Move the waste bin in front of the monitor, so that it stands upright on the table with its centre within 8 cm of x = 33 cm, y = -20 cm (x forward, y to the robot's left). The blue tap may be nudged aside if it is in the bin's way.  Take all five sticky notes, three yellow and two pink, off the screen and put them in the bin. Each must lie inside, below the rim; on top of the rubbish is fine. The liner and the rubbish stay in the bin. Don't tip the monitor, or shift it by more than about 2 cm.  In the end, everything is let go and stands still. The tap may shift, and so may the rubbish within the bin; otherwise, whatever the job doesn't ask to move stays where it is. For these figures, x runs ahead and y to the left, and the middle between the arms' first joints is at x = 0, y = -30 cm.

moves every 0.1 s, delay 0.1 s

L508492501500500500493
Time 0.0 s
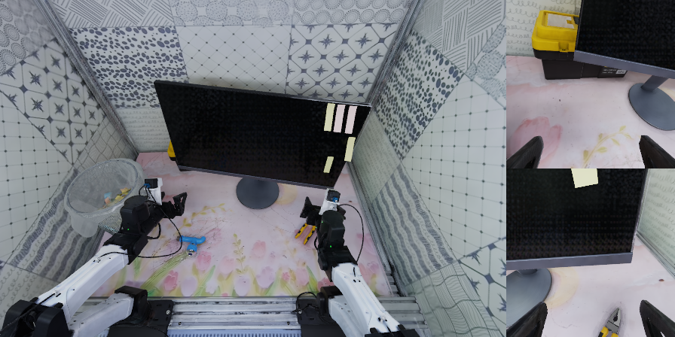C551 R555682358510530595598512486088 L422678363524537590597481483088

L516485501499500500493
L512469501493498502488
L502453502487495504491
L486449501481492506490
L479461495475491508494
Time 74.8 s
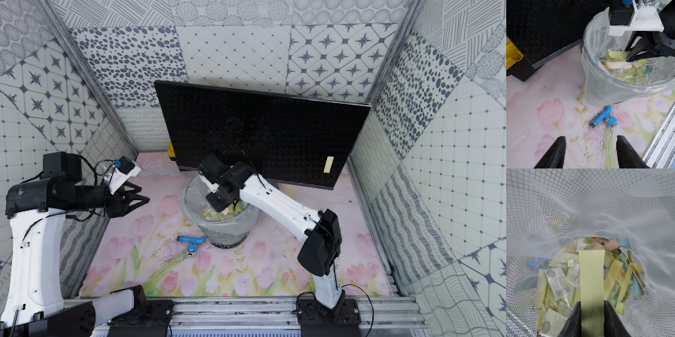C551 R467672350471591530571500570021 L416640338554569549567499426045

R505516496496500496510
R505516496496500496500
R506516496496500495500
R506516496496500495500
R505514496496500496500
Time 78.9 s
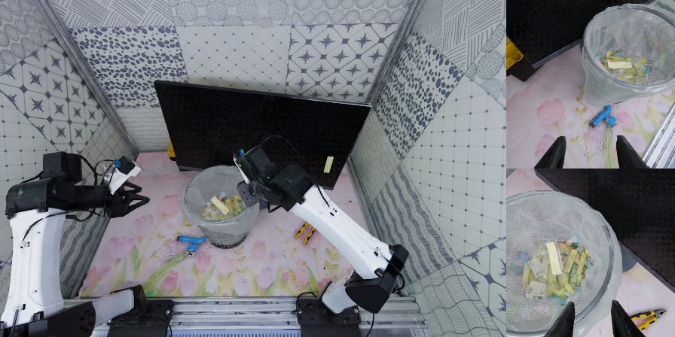C551 R494645348471577557585493553034 L416640338554569549567499426045

R537488519518513506500
R537489519519513506500
R537490520520513506500
R535490519519512505500
R535490520519512505500
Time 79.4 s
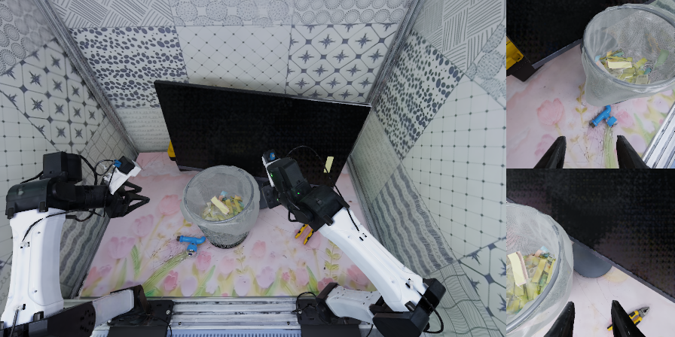C551 R511646351478564574593490537034 L416640338554569549567499426045

R536490520520512506500
R533492518519511505500
R534493517519512505500
R534492518521512506500
R532493517519511505500
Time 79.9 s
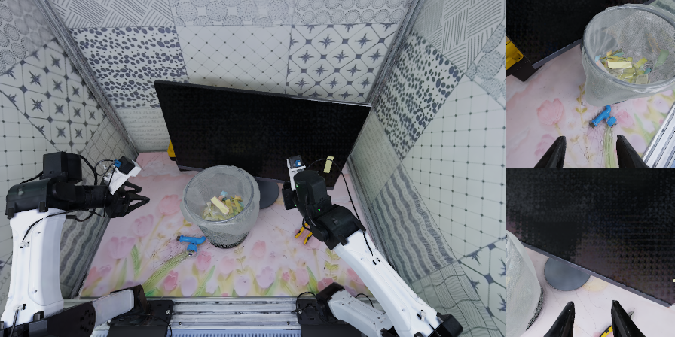C551 R527649355488549586597489520034 L416640338554569549567499426045

R533493517520511505500
R532490518521510506500
R529492517520509506500
R529491517520509506500
R526488517520508505500
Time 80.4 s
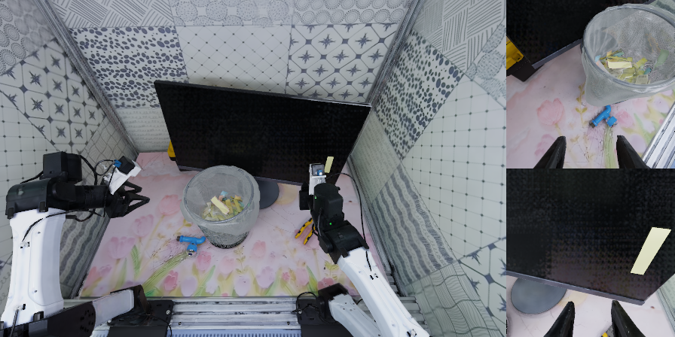C551 R543655359502534594600491501034 L416640338554569549567499426045

R525488516519507505500
R520486514517505504500
R514485513516504503500
R510486513514503503500
R508489513511502502500
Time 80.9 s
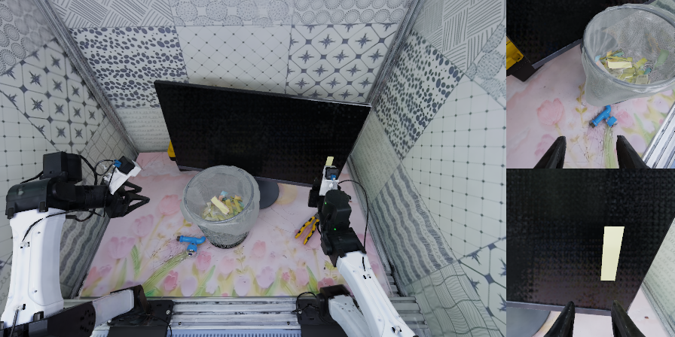C551 R553656363511520597599496490034 L416640338554569549567499426045

R508491511509502502500
R507491510508501502500
R506493509508501502500
R506495509507501502500
R506496508506502502500
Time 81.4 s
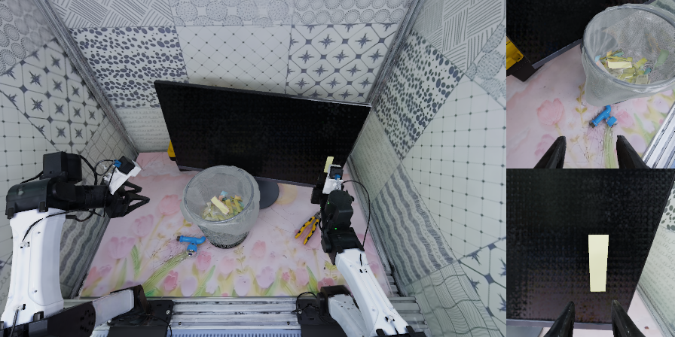C551 R557656366513514598599498487034 L416640338554569549567499426045

R504494507505501501500
R501493505505501501500
R500494504504500501500
R500496503503500501500
R500497503503500501500
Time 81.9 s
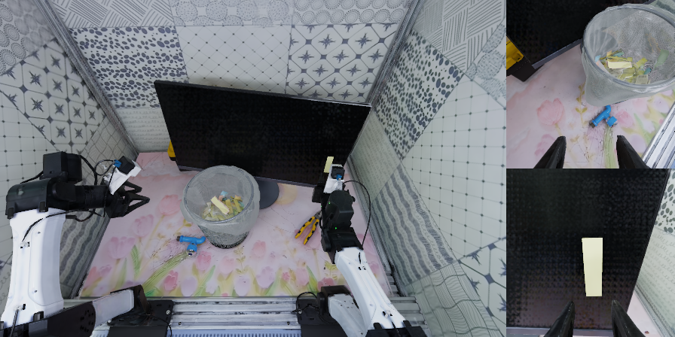C551 R558656367514511598599498486034 L416640338554569549567499426045

R500497503
R500497503
R500498502
R500498501
hold
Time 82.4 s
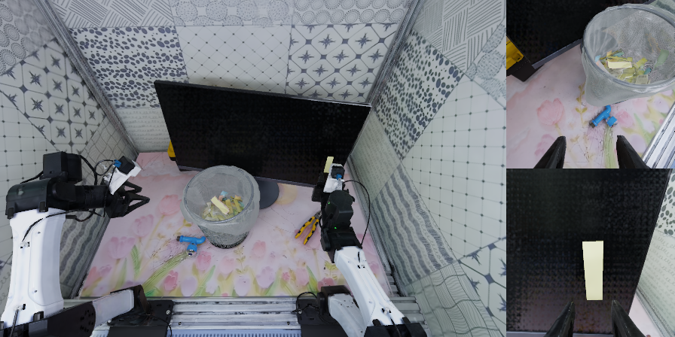C551 R558655368514509599599499486034 L416640338554569549567499426045

hold
hold
hold
R501502504
R502502508
R501501507
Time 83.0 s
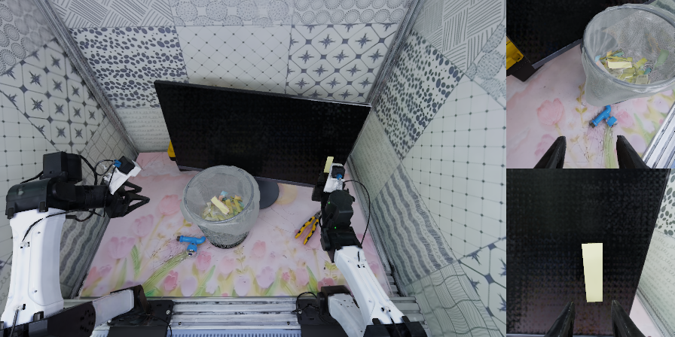C551 R558655368515509599599500485034 L416640338554569549567499426045

R501497507
R501491507
R501491509
R501490510
R501487510503500501500
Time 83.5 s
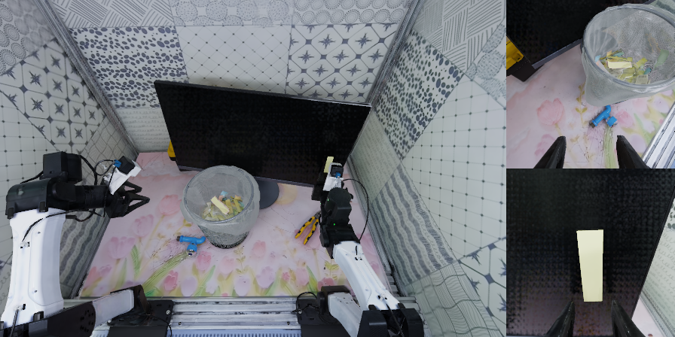C551 R559659371515512598599499485034 L416640338554569549567499426045

R501484509504500501500
R500483507504500500500
R500484504504500500500
R500485503503500500500
R500485503503500500500
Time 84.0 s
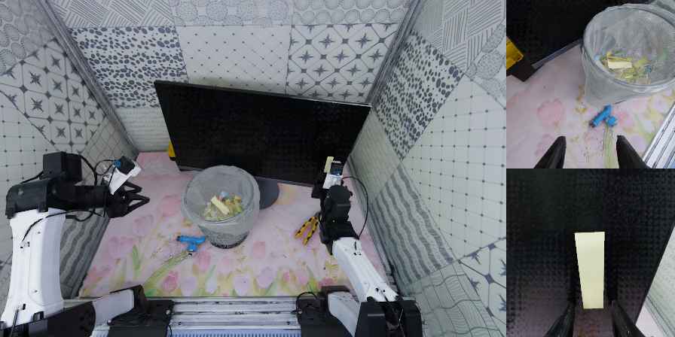C551 R559659373515512598599500485034 L416640338554569549567499426045

R500485503503500500500
R500485503504500500500
R500486502504500500500
R500486502505500500500
R499486502505500500500
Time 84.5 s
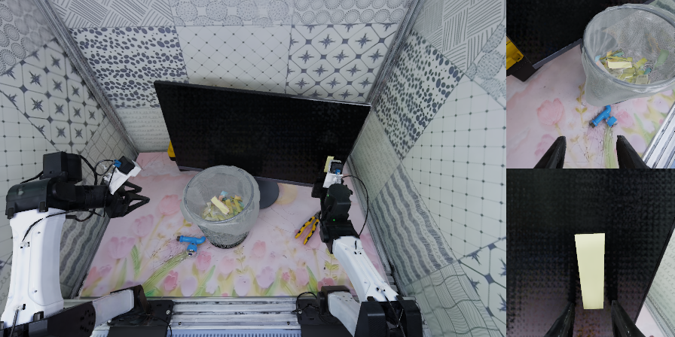C551 R559659373515514598599500485034 L416640338554569549567499426045

R499488501504500500500
R500497500
R500509498
R499514498496500499500
R500515498495500499500
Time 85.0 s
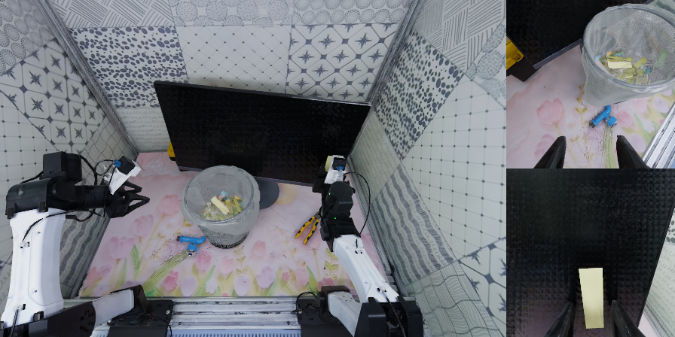C551 R559652374515505599599501485034 L416640338554569549567499426045

R500515498495500500500
R500515498495500500500
R500513498496500500500
R500509498497500500500
R500504499
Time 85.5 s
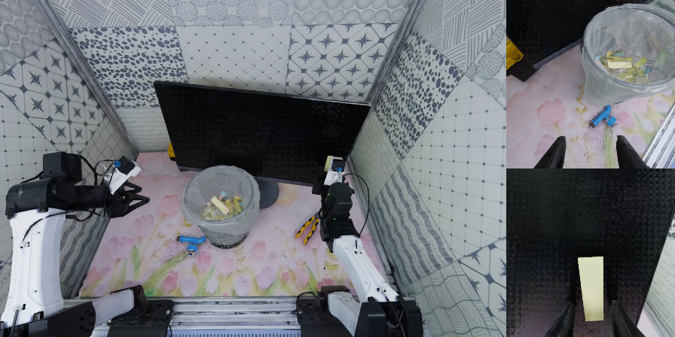C551 R559655374515509599599501485034 L416640338554569549567499426045

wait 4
R500498501
R500498502
R500498502
R500498501
R500498501
R500498502
R500498501
R500498501
R500498501
R500498501
R500498501
R500498501
R500498501
R500497501
R500497501
R500497501
R500497501
R500497501
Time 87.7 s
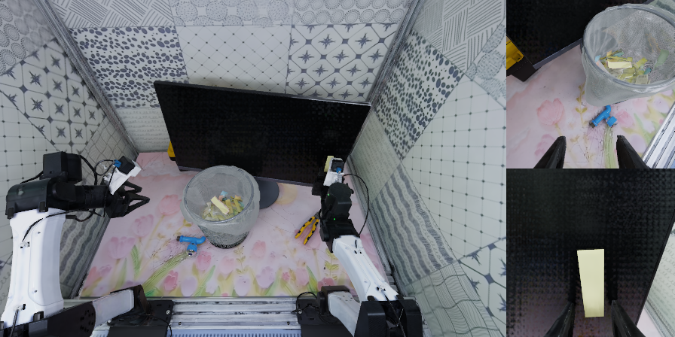C551 R559656374515510598599500485034 L416640338554569549567499426045

R500497501
R500497500
R500497500
R500497501
R500497501
R500497500
R500497500
R500498500
R500498500
R500498500501500499495
R500498500501500499495
R500499500501500499494
R500503499499500499494
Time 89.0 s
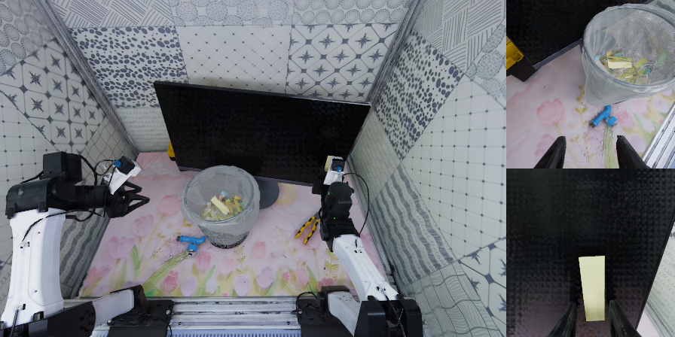C551 R559654374515508599599501485029 L416640338554569549567499426045

R500506499498500499494
R500507499498500499494
R501507499498500499494
R501507499498500499494
R500507499498500500494
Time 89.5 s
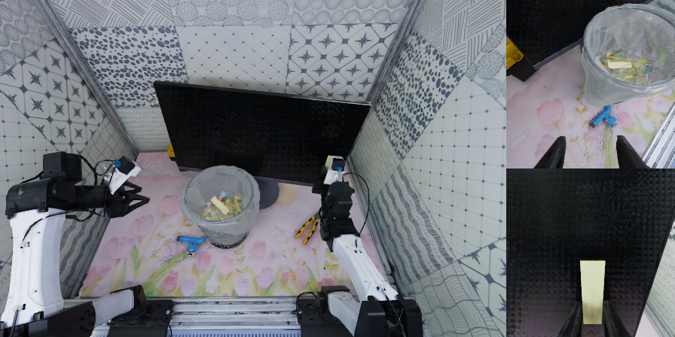C551 R559653374515507599599501485018 L416640338554569549567499426045

R500507499498500500494
R500507499498500500495
R500507499498500500495
R500507499498500500507
R500506499
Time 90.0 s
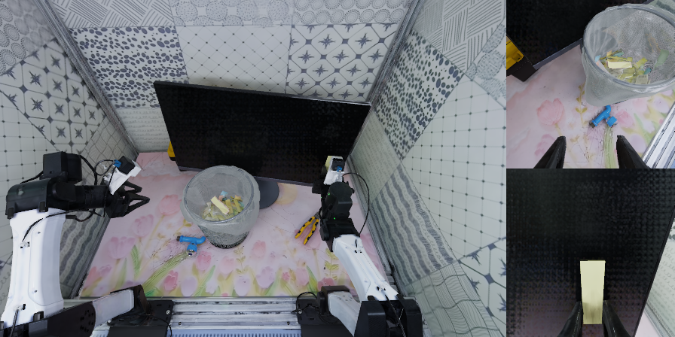C551 R559654374515507599599500485018 L416640338554569549567499426045

R500506499
R500506499
R500506499
R500505499
R500505500
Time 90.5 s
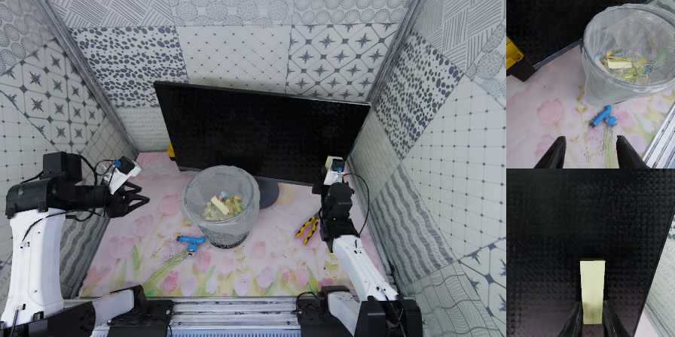C551 R559654374515507599599500485018 L416640338554569549567499426045

R500503500
R500496501
R500494501
R500494501
R500494501
R500494501
R500494501
R500494501
R500494501
R500494501
R500494501
R500494501
R500495501
R500495501
R500495501
R500495501
R500495501
R500495501
R498491491500498499500
R496488481498497499500
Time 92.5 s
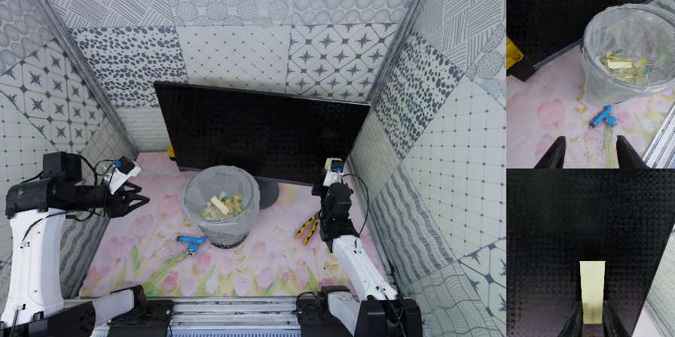C551 R559657374515511598599500485018 L416640338554569549567499426045

R486484471495494498500
R477488466489491497500
R477506473485492496500
R470520481479491495500
R465530486474490494500
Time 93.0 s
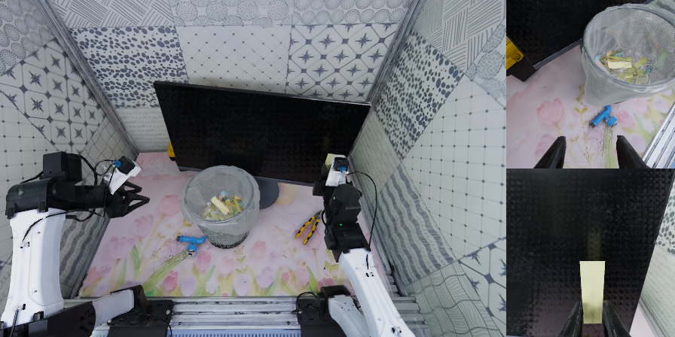C551 R553641365507506600600499493018 L416640338554569549567499426045

R463528488474490494500
R464523487475491493500
R465524486475492492500
R467526486476493491500
R468525485476493491500
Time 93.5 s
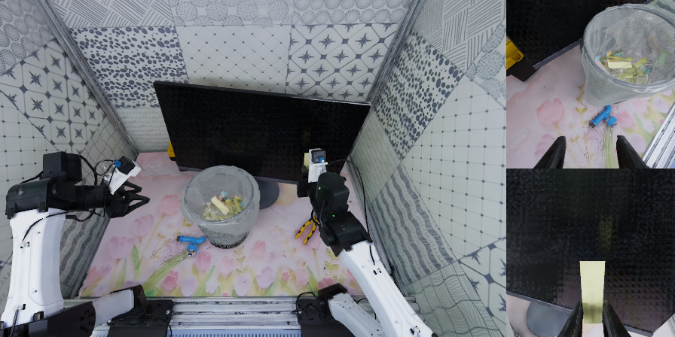C551 R535638362490524597599494511018 L416640338554569549567499426045

R469525484476493491500
R470523484478493492500
R469524483478493491500
R468525482478493491500
R469524483478493491500
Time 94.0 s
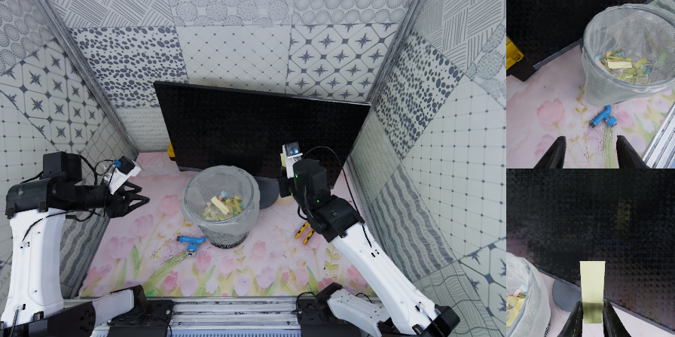C551 R518636359479541588596491527018 L416640338554569549567499426045

R469525482478493490500
R470525481479493490500
R470525481479492490500
R470527480479492489500
R469528480479491489500
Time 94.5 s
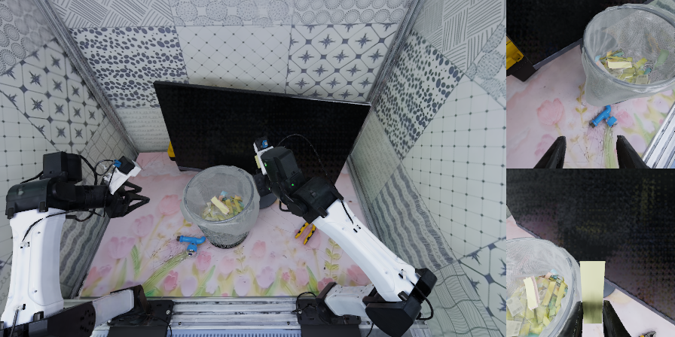C551 R501636356470557577591492541018 L416640338554569549567499426045

R468528478479491489500
R468531478479490489500
R468532478478490489500
R470533478479490489500
R472539479479490488500
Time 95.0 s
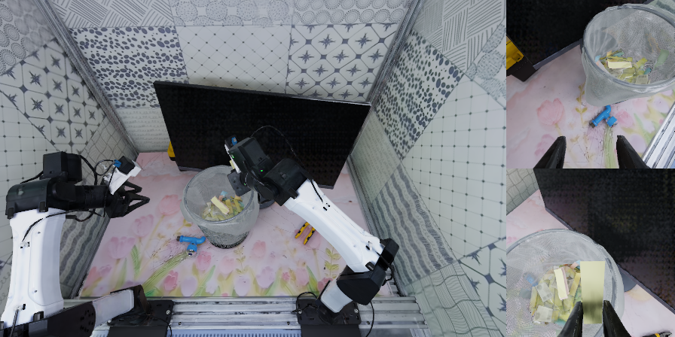C551 R483638354464570562584495555018 L416640338554569549567499426045

R475545478479490487500
R478546480479491487500
R485553482481492487500
R491557484482493487500
R498555485484494487500
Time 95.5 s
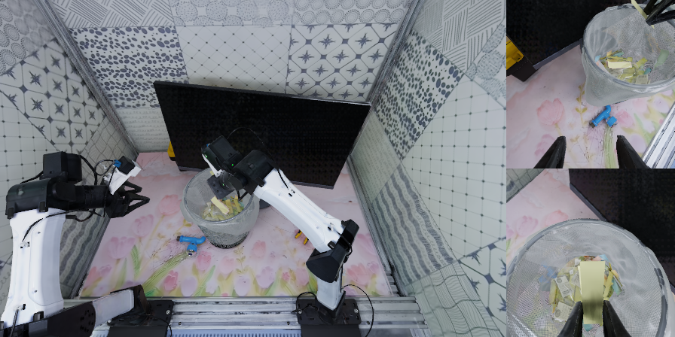C551 R469648352463581545576499564018 L416640338554569549567499426045

R501556488486494487500
R504556489488495487500
R506553491489496488500
R506545493491497490500
R506537494492497492500
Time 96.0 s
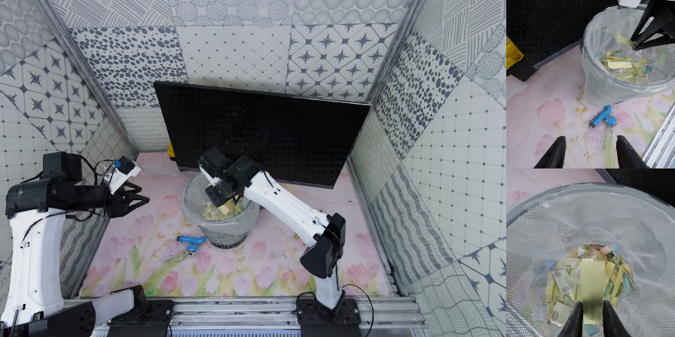C551 R467662351468588535573499568018 L416640338554569549567499426045

R507534493493497492500
R508532493493498492500
R509532493493498491500
R510532493492499491500
R510533493492499491500
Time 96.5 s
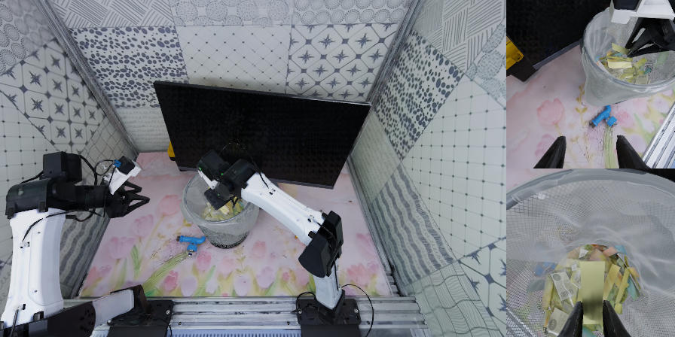C551 R465666351468588534572500570018 L416640338554569549567499426045

R511534492492499491500
R511533492492499491500
R512529491492499491517
R512526492493499492517
R513524491493499492511
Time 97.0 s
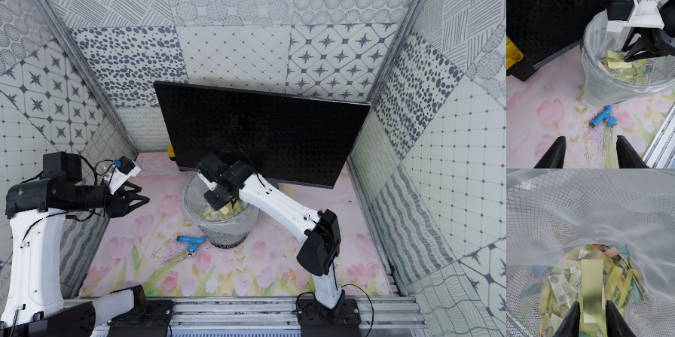C551 R465670352469589532571500570028 L416640338554569549567499426045

R513523491493499492500
R513522490493499492500
R513522490493499492500
R512520491494499492500
R510514493495500494500
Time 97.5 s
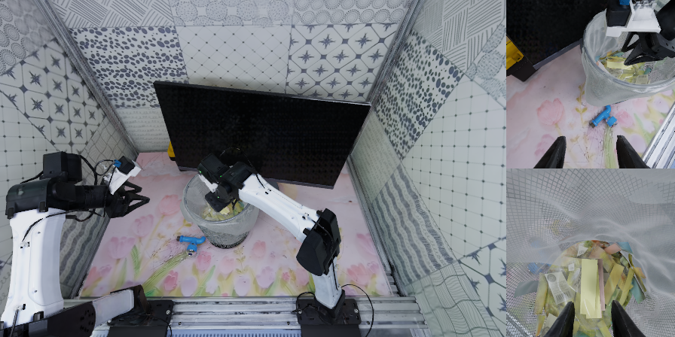C551 R466673351471591530571500571034 L416640338554569549567499426045

R506508495497500496500
R504503497
R502500499
hold
hold
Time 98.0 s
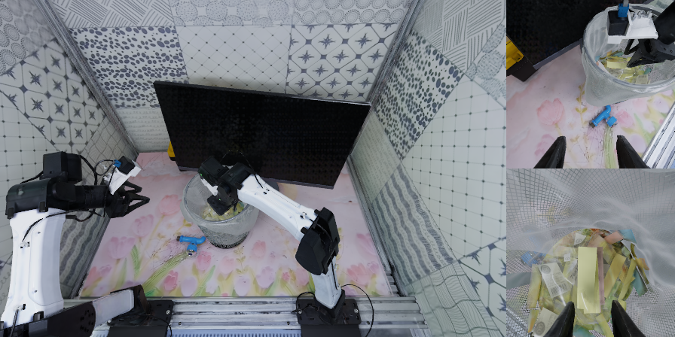C551 R468676349475593526571499571034 L416640338554569549567499426045

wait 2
R500490500502501502500
R501481499503501503500
R502462497505502505500
R504444495507503507500
R506426494510505510500
R510420490511506510500
R518423480511505510500
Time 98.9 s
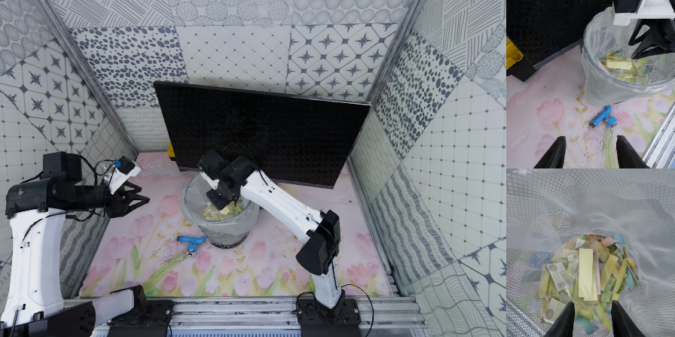C551 R468664350472591531572499569034 L416640338554569549567499426045

R524428472510505510500
R529444468509504508500
R528455471508503507500
R524468475507503506500
R519478480505503504500
